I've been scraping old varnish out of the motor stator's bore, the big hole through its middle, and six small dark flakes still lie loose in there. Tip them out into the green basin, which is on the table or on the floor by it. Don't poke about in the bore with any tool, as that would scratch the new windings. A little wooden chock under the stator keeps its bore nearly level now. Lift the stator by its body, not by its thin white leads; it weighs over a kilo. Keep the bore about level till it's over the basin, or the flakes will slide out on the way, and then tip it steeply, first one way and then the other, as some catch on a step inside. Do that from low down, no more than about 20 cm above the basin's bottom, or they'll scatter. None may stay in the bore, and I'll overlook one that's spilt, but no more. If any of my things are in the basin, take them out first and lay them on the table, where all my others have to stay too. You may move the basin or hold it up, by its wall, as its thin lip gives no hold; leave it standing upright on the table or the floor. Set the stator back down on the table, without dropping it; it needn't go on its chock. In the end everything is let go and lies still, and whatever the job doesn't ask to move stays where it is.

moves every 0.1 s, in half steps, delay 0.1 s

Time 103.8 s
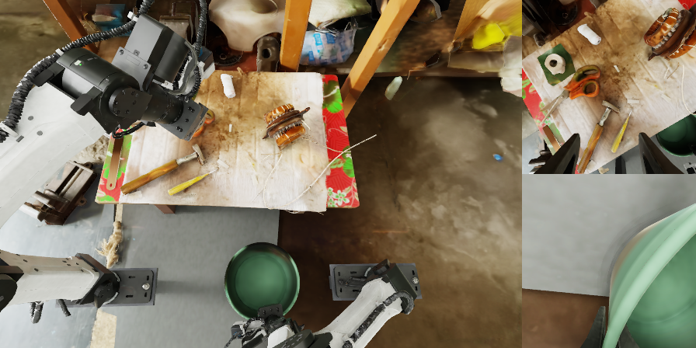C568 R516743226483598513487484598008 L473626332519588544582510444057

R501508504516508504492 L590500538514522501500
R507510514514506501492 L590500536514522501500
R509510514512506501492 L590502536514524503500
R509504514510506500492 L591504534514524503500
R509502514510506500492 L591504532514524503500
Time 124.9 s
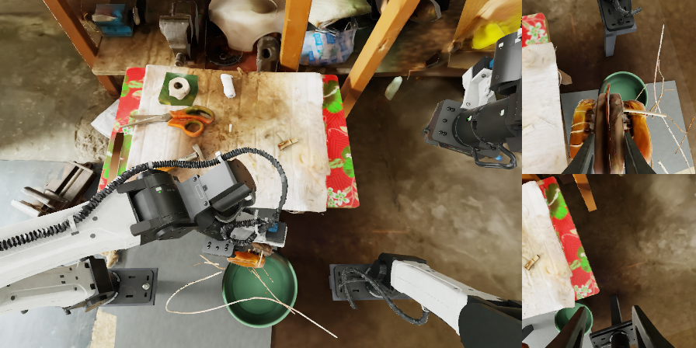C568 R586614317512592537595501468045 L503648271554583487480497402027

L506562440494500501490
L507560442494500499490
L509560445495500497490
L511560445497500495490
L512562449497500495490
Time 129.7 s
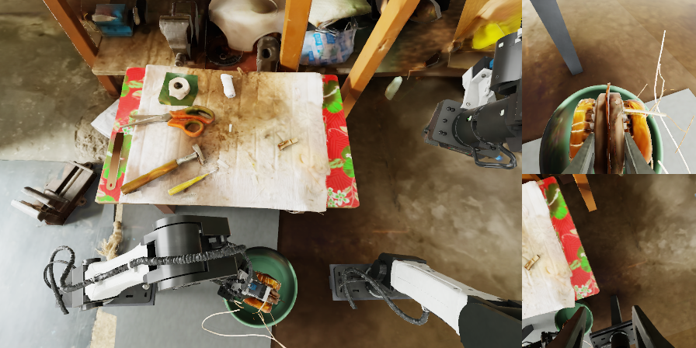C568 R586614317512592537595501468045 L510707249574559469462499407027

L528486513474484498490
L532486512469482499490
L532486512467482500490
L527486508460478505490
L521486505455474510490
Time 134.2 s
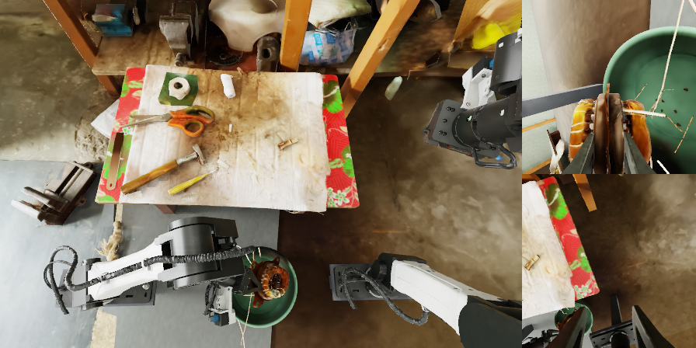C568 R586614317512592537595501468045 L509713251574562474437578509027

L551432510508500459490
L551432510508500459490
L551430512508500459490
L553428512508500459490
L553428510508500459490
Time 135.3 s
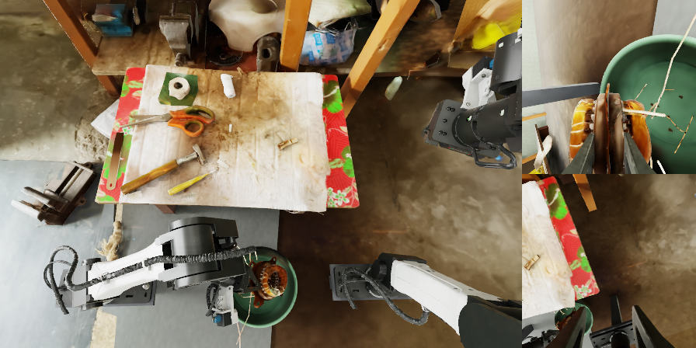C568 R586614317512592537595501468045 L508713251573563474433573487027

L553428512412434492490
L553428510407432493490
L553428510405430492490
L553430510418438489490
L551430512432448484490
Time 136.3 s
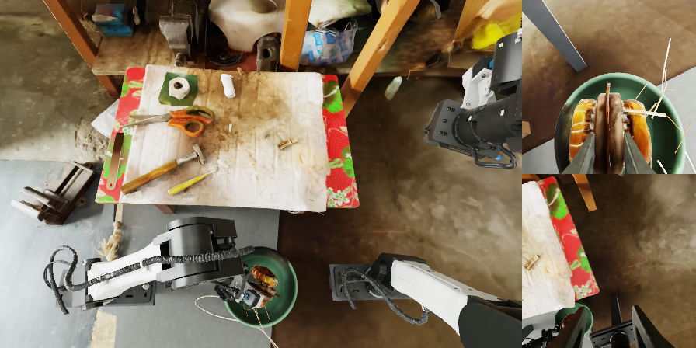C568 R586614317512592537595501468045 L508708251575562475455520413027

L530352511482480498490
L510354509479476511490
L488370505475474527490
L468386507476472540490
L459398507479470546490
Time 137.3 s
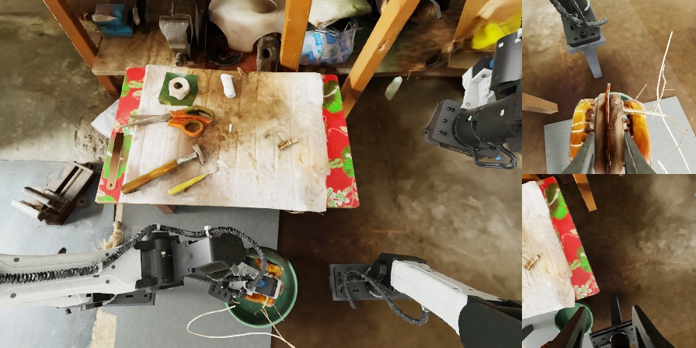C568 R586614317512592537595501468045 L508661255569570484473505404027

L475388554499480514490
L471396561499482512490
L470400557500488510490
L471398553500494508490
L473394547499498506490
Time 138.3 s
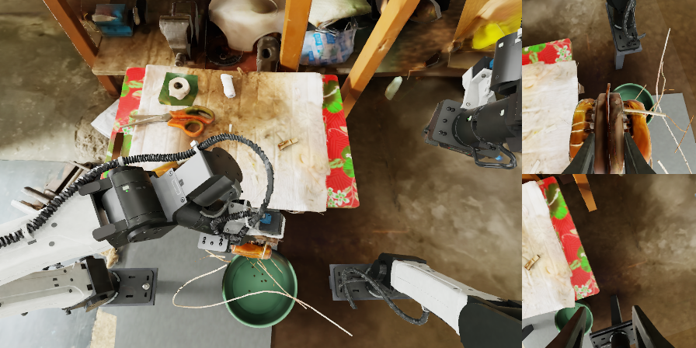C568 R586614317512592537595501468045 L504633277563578495485505401027

L484444543492494508490
L492448550494492507490
L499450555495488503490
L504452561498486501490
L507454565500484500490
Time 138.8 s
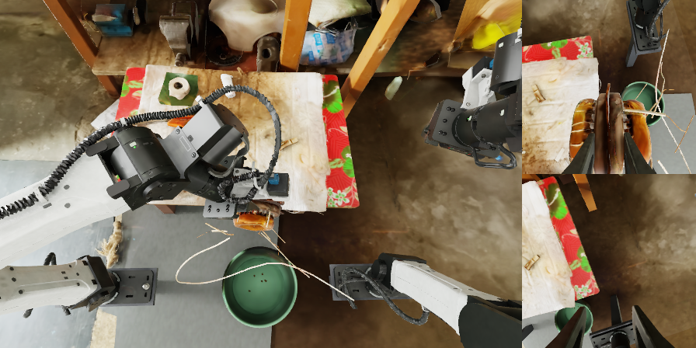C568 R586614317512592537595501468045 L505628290561580500491506401027

L508454570502482500490
L509452576504480499490
L510450580506478499490
L509446584509476498490
L512444587511476496490
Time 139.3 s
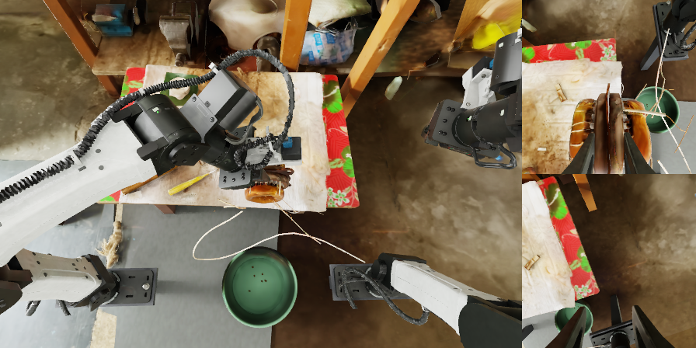C568 R586614317512592537595501468045 L510627305560580507500508400027

L512444589512474495490
L515444592512470495490
L518444597514468493490
L520444599516464493490
L519444601518462492490
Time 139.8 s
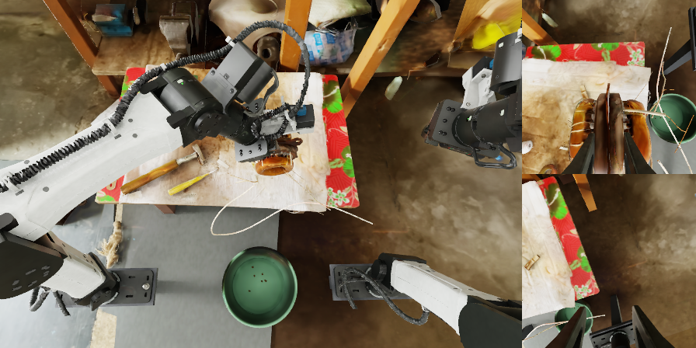C568 R586614317512592537595501468045 L515627320557580517510513401027

L519442603520458492490
L518442607520456492490
L520448607520456492490
L521450604520456492490
L509446582518464492490
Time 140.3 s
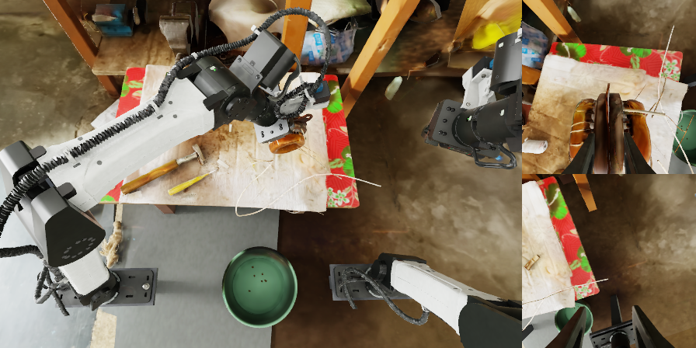C568 R586614317512592537595501468045 L521631334552580529526518405027

L505444573516466492490
L501440566516468492490
L503436564516470492490
L500438562516472492490
L497438555516474493490
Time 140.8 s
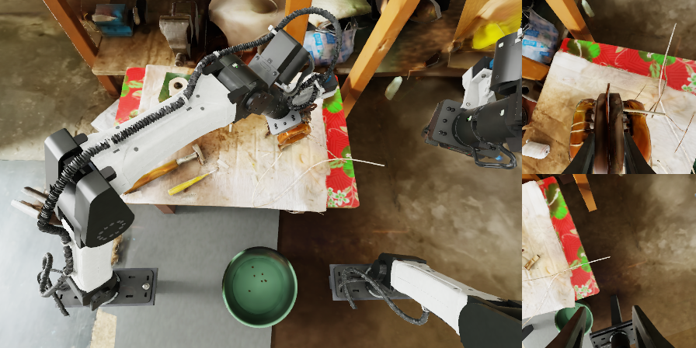C568 R586614317512592537595501468045 L526636342548580535535519408027

L494438550516476493490
L493436548516476493490
L488430540516478493490
L489430538516480493490
L489432537516480493490
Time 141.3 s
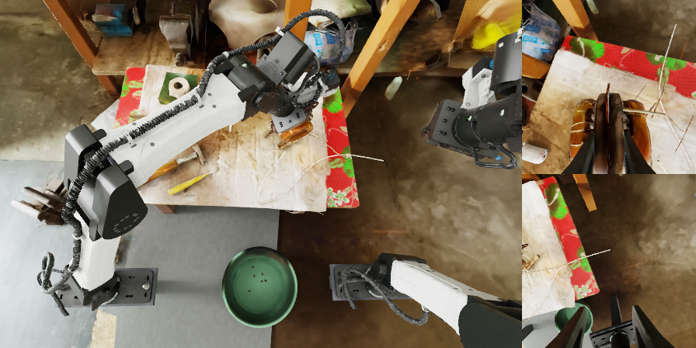C568 R586614317512592537595501468045 L528639346546581536538519410027

L491436537514480493490
L489436537514482495490
L490432535516482493490
L486426534516482493490
L484424531516482493490
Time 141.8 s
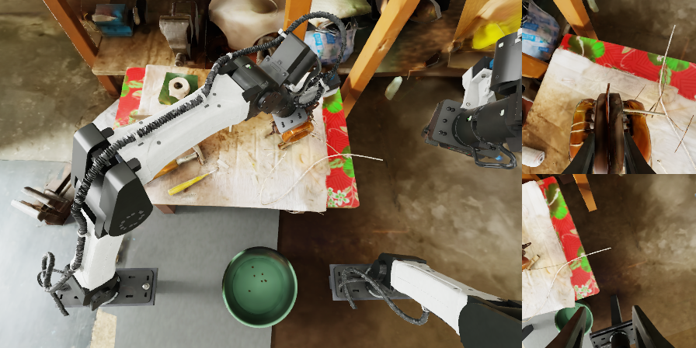C568 R586614317512592537595501468045 L528641346546581536539518410027

L484422531518482494490
L484422531518482494490
L485426527516484493490
L487438522514488495490
L487454513509492498490
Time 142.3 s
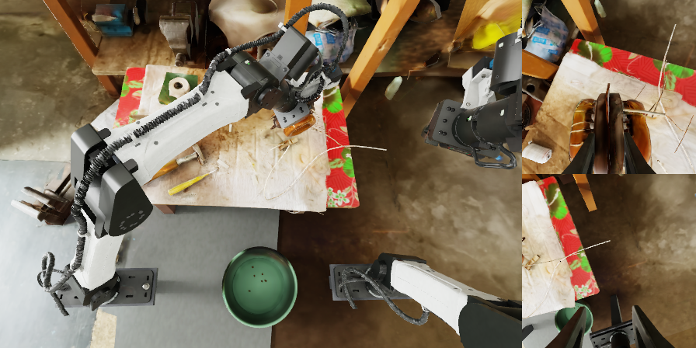C568 R586614317512592537595501468045 L529635349546578542544521413027

L486470505504496499490
L488480499
L490486498
L495484495
L499482496
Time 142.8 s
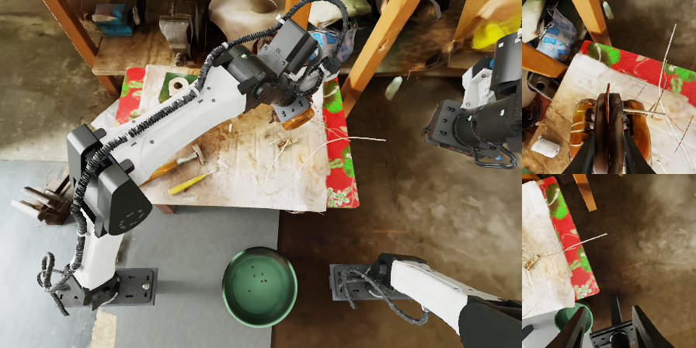C568 R586614317512592537595501468045 L527634351544578544546522414027

L501480496
L501480496
L500482498
L502484499
L502492499
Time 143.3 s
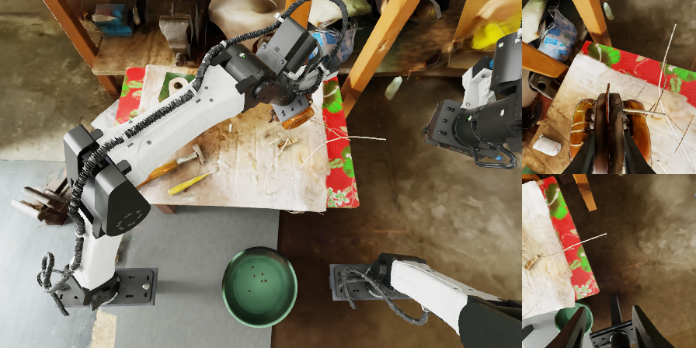C568 R586614317512592537595501468045 L527632350545578544546522414027

hold
L504506499
L504506499
L504506499
L504506501
L504506501
L504506501
L502506500
L502512500500500502490
L502520500499500504490
L500540498496498507490
L501558494493498511490
L499580494492498515490
L497600495490496518490
L497610495490496518490
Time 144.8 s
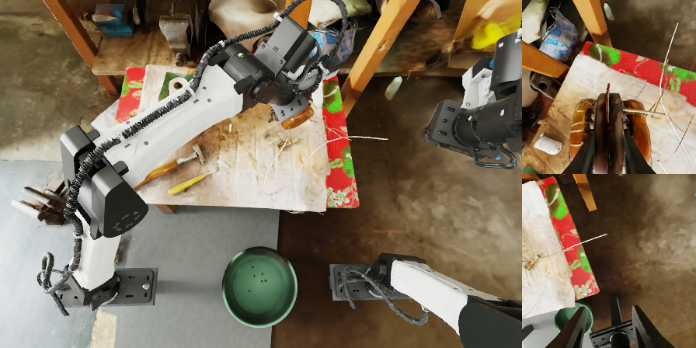C568 R586614317512592537595501468045 L526633350544578544546523414027

L501610496492498519490
L505608497492498515490
L509606498493498513490
L509604498495498511490
L509604498495498511490
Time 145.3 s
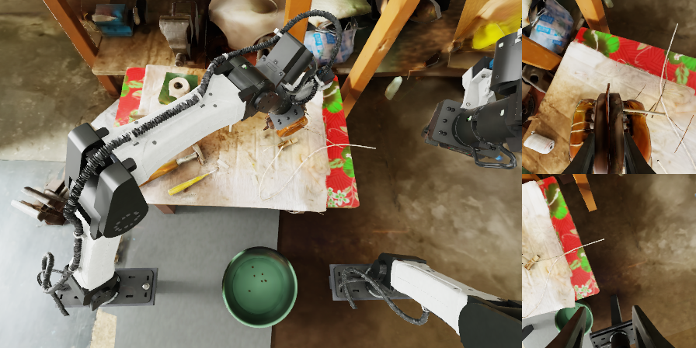C568 R586614317512592537595501468045 L525642350541580543546523414027

L507598497493498511490
L505588497493498511490
L500594492490498514490
L493606486485498519490
L487622478480498524490
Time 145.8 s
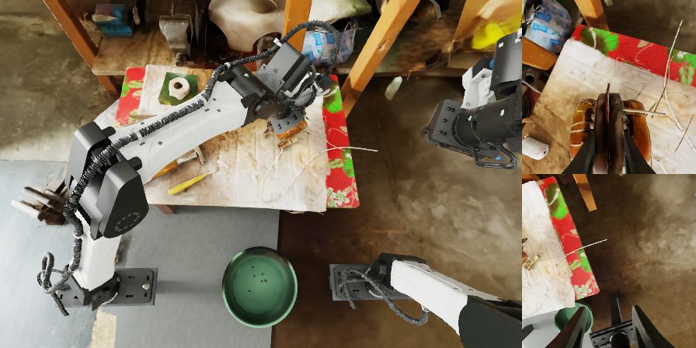C568 R586614317512592537595501468045 L525645350541580543546523414027

L480632473477498527490
L475644467474498531490
L475640467474498531490
L471642464472498532490
L473628467475498529530
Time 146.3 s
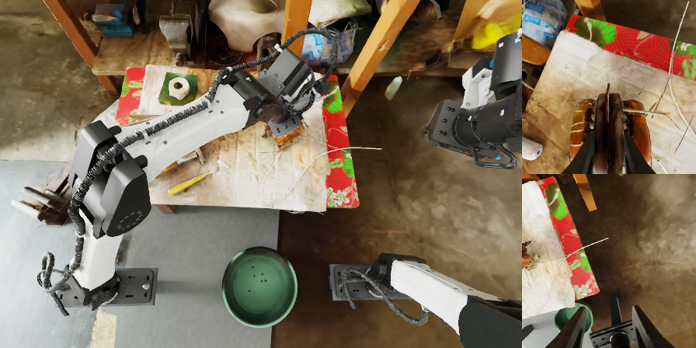C568 R586614317512592537595501468045 L525650349539583541545522414027

L473618467477498527530
L473614467477498527525
L456638451467498537500
L448662441458498546500
L441676435456498549500
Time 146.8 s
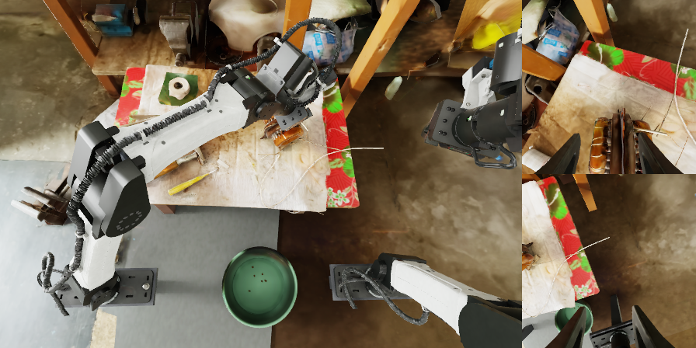C568 R586614317512592537595501468045 L529643353546574549548526416056

L441676435456498549500
L441674437456498547500
L442662441456498545500
L446636450462500540500
L457584463473500529500
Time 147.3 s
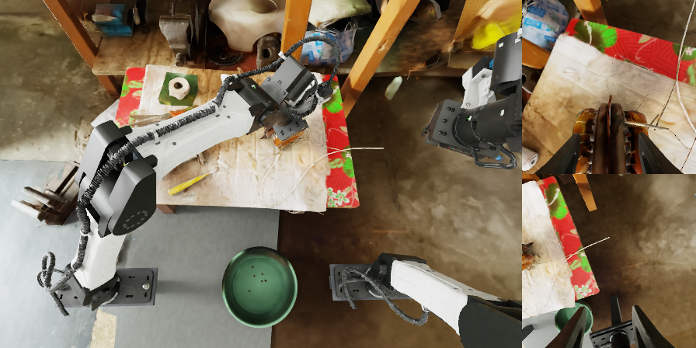C568 R586614317512592537595501468045 L528652350540580544546524415056

L457568465473500527500
L465534475478498522500
L471498483484498517500
L471458483487498513500
L470428481489498510500
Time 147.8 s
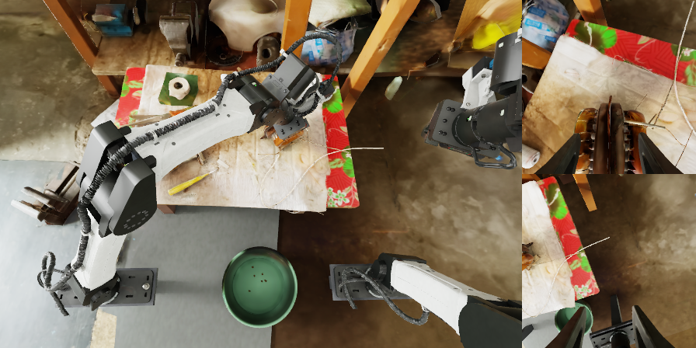C568 R586614317512592537595501468045 L528649350540580544546524415056

L458420468489498514500
L447414457486500515500
L443430454484500517500
L445442452484500517500
L450472458484500517500
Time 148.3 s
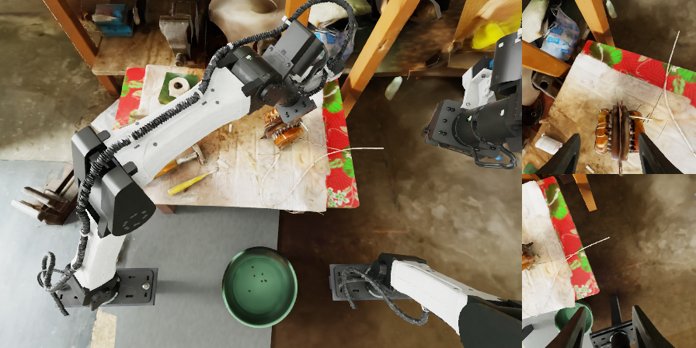C568 R586614317512592537595501468045 L528632350542578546547525415056

L455496463484500517500
L459508466484500517500
L462508468486500515500
L466504471487500513500
L467504474487500513500
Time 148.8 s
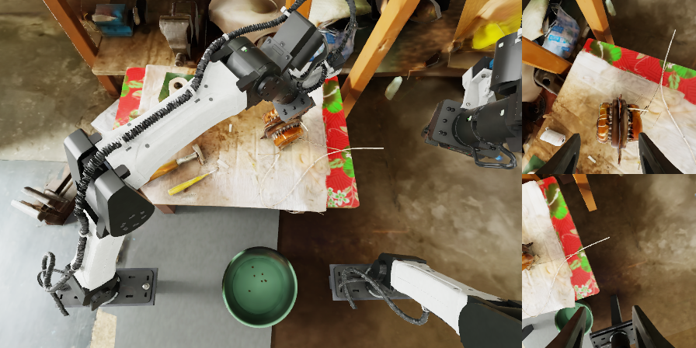C568 R586614317512592537595501468045 L526629349540580545547524415056

L469502474489500512500
L474500479489500510500
L477506482492500508500
L484510488492500506500
L490512491495500505500
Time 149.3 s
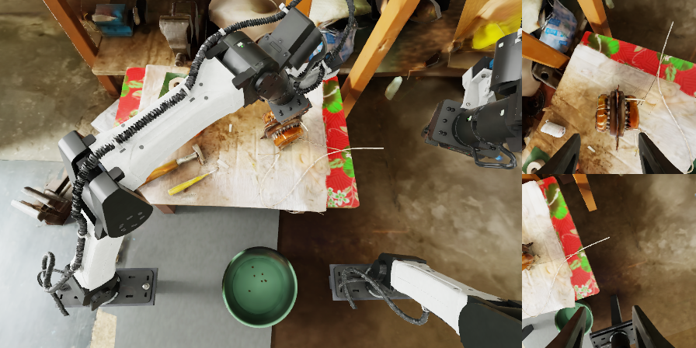C568 R586614317512592537595501468045 L523628346537583542546523414056

L493512494
L499508498
L500506500
L500506500
L500506500
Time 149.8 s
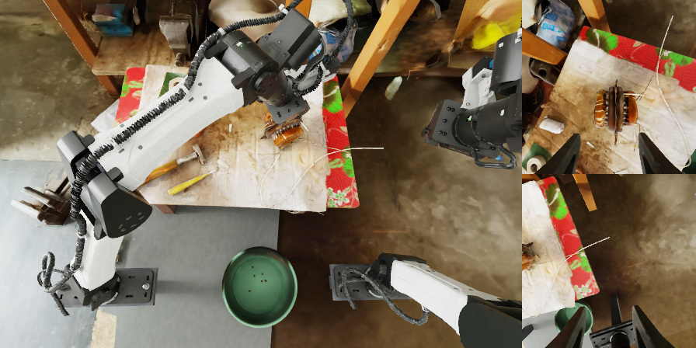C568 R586614317512592537595501468045 L522628345536584541546523414056

L500506500
L500506500
hold
hold
hold
L501496502
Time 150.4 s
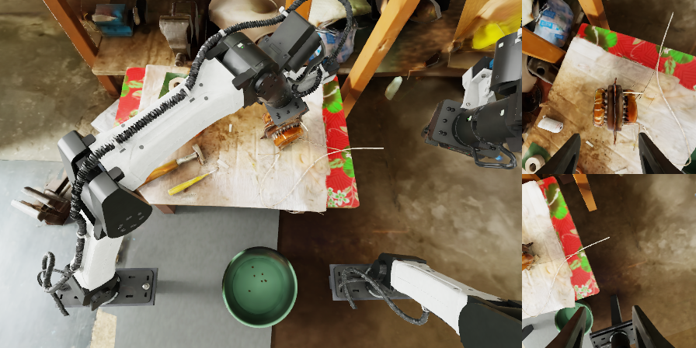C568 R586614317512592537595501468045 L522630345535584540545522414056

L503496503
L503496503
L503496503
L503496503
L503496503
L503496503
L501496502
L501496502
L503496503
L502498500
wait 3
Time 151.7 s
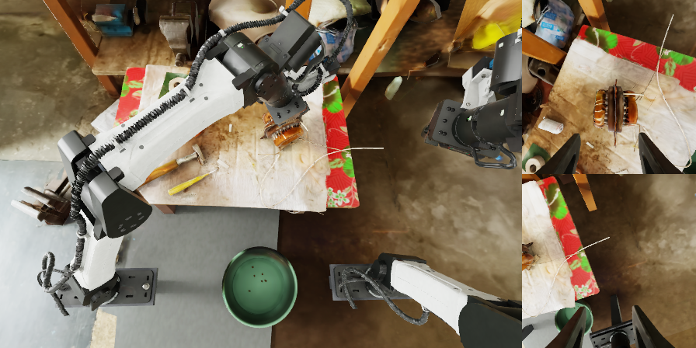C568 R586614317512592537595501468045 L522629345536584541545522414056

done
